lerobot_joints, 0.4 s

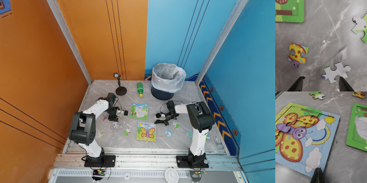R joints 14 115 57 -31 -55 -89, 271 -92 19, -20 80 -57, 97 24 0, 0. L joints -9 96 63 -52 14 84, 292 215 63, 2 -26 -97, -100 6 -4, 52. Camera -122 48 897, 64 1 -77, 1 -100 -1
{"right_j1.pos": 14.4, "right_j2.pos": 115.2, "right_j3.pos": 57.0, "right_j4.pos": -31.0, "right_j5.pos": -55.4, "right_j6.pos": -89.1, "right_grip.pos": 0, "left_j1.pos": -9.3, "left_j2.pos": 96.2, "left_j3.pos": 62.6, "left_j4.pos": -52.3, "left_j5.pos": 14.2, "left_j6.pos": 84.1, "left_grip.pos": 56}

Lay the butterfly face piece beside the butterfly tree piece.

{"right_j1.pos": 14.2, "right_j2.pos": 116.0, "right_j3.pos": 56.8, "right_j4.pos": -31.9, "right_j5.pos": -52.3, "right_j6.pos": -89.3, "right_grip.pos": 0, "left_j1.pos": 2.0, "left_j2.pos": 100.7, "left_j3.pos": 68.2, "left_j4.pos": -58.0, "left_j5.pos": 14.4, "left_j6.pos": 98.1, "left_grip.pos": 57}
